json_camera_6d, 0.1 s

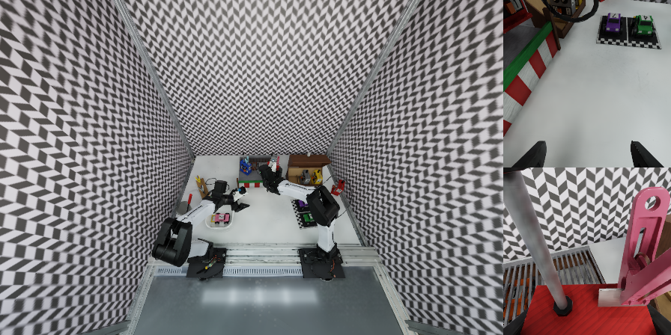R 140 -5 928, 28 -51 82, 96 21 -20, 80. L -34 193 834, 84 14 53, 26 75 -61, 70. Camera 896, -1 -63 -77
{"right": {"position": [0.140, -0.005, 0.928], "rotation": [0.068, -0.836, -0.545, 0.959, 0.206, -0.195], "gripper": 0.080}, "left": {"position": [-0.034, 0.193, 0.834], "rotation": [0.478, -0.649, -0.592, 0.262, 0.748, -0.609], "gripper": 0.070}}

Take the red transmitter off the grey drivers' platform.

{"right": {"position": [0.129, 0.029, 0.888], "rotation": [0.081, -0.828, -0.556, 0.959, 0.217, -0.184], "gripper": 0.039}, "left": {"position": [-0.034, 0.193, 0.834], "rotation": [0.477, -0.649, -0.593, 0.262, 0.749, -0.609], "gripper": 0.070}}
